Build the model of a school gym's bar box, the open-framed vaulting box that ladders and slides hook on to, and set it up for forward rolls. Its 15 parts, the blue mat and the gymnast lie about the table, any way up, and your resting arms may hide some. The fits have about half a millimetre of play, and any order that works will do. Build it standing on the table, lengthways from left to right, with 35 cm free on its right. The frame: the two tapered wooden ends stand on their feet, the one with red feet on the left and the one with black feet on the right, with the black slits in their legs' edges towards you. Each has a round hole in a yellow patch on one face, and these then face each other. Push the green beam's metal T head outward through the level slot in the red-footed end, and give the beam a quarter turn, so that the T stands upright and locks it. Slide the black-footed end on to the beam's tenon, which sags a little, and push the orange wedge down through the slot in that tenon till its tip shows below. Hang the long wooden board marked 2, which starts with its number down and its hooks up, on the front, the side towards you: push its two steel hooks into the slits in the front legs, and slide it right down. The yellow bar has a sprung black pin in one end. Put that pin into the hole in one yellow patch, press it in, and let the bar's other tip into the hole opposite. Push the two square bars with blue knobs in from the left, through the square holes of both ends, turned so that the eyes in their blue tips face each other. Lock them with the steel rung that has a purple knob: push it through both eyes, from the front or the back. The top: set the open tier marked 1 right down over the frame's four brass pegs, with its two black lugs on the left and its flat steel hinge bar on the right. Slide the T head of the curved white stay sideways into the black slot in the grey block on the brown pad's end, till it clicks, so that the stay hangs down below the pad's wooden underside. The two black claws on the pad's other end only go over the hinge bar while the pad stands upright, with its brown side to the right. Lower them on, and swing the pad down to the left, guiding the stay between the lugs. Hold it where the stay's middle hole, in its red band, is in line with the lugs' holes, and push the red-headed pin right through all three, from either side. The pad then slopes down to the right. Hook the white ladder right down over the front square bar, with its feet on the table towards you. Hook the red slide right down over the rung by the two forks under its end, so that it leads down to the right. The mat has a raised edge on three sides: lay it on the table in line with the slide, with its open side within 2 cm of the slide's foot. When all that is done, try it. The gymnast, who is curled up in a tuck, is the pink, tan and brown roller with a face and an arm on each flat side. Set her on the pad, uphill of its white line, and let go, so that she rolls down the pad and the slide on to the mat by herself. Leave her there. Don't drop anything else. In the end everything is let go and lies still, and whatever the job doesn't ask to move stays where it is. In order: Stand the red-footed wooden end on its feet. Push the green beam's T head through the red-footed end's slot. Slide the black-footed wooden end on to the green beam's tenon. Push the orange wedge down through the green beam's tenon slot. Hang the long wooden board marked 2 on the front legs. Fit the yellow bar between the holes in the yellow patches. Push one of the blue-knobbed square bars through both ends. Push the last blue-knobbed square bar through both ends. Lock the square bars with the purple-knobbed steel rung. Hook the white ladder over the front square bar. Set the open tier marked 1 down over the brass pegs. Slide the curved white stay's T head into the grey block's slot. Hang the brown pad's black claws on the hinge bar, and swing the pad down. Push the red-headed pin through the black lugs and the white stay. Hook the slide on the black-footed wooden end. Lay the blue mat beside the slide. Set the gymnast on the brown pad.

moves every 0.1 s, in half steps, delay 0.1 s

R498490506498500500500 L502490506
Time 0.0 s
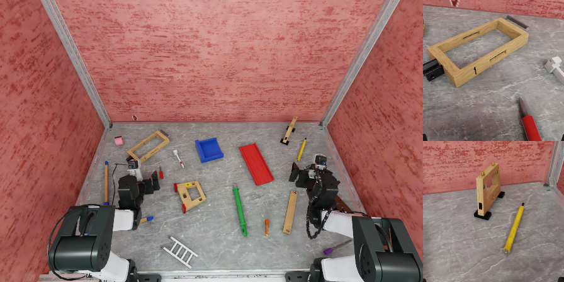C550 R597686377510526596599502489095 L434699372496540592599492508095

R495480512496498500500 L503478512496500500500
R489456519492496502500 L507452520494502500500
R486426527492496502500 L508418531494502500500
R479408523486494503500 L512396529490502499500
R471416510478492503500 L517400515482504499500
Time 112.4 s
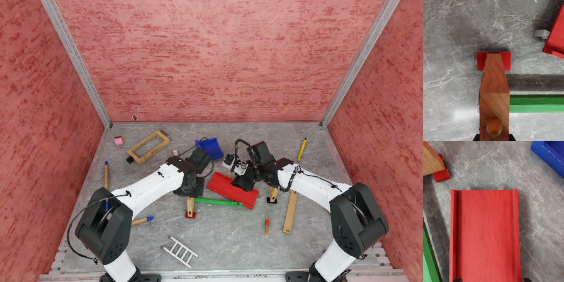C550 R525695364449581530542494590042 L484697350502597523600500491016

R508512468476496501500
R505508476482498501500
R503504484488498501500
R503502490492498502500
R500500494494500500500
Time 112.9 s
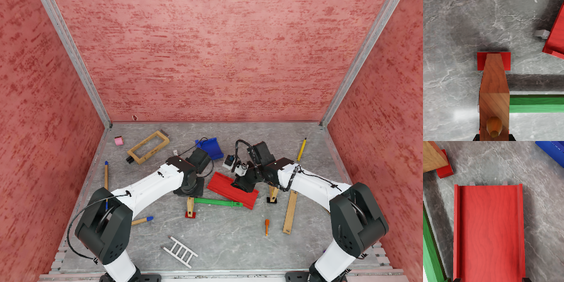C550 R525696363449582527542496591042 L484697350502597523600500491016

R503502490492500500500
R505504488490500499500
R507506486490500499500
R507506486488500499500
R507506484488500499500
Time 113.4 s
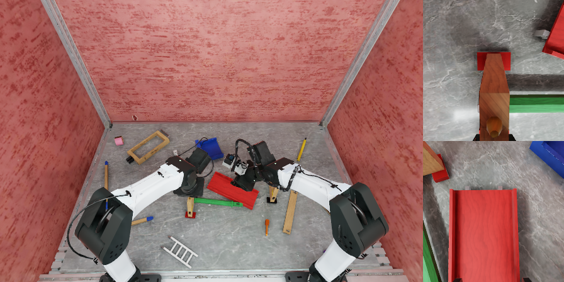C550 R525695364449581530542494590042 L484697350502597523600500491016

R507506482488500499500
R507508482488500499500
R507508482486498499500
R507508480486498499500
R507508480486498499500
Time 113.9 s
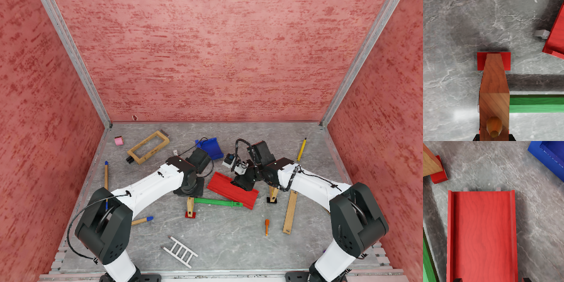C550 R525695365449580530543493590042 L484697350502597523600500491016

R507508480486498499500
R507508480486498499500
R507508480486498499500
R505508480486498499500
R503506480488498499500
R503504486490498499500
R503504488492500500500
R501502490492500500500
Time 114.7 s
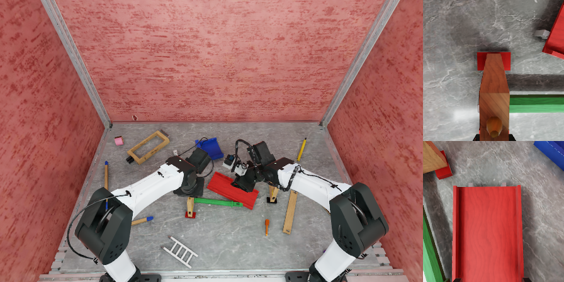C550 R525695363449582527542496591042 L484697350502597523600500491016

R502504492494500500500
R502502492494500500500
R500502492494500500500
R500502492494500502500
R502504492494500502500
R500502492494500500500
R500502492494500500500
R492514496494498500540
R486526499494498500540
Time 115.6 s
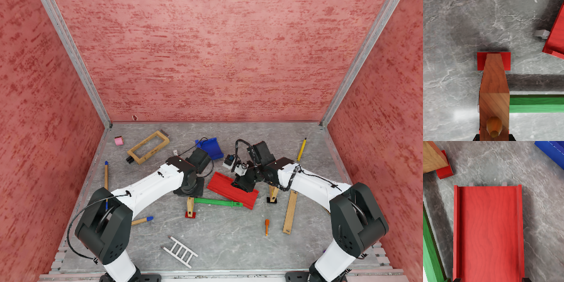C550 R525695363449582527542496591051 L484697350502597523600500491016

R478536503494500500533
R472540504496500502512
R468534506498500502507
R469530508
R476522507
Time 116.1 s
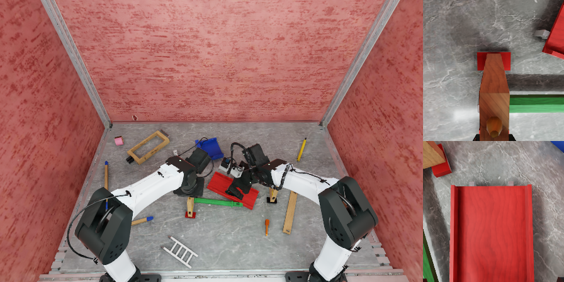C550 R522702364449583524541498591093 L484697350502597523600500491016

R479518509
R481514509
R483514509
R488510507
R488510507
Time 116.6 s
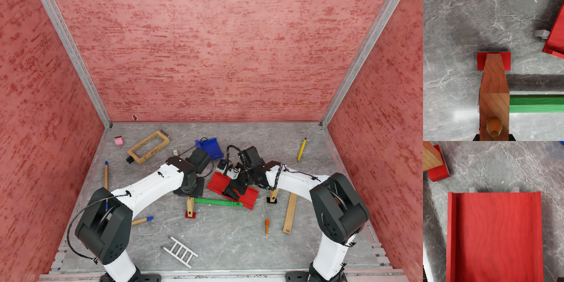C550 R519706364449583524541499591093 L484697350502597523600500491016

R487512509
R485516509
R488514505
R490508503
R494502504
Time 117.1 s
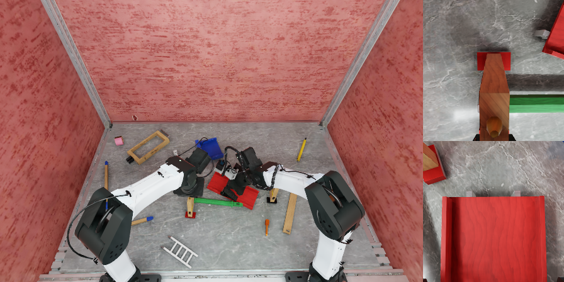C550 R518708365449583524541499591093 L484697350502597523600500491016

R494502504
R496502502
R496502502
R496504502
R496502502
R496502502
R496502502
R496504502
R496504502
R498504500
R498504500
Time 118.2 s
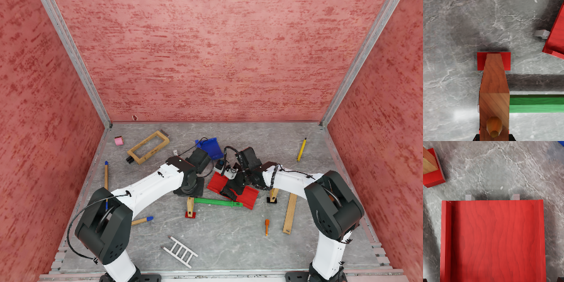C550 R517708366449582525541498591093 L484697350502597523600500491016

hold
R498504500
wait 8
R498502500
R498504502
R496506502
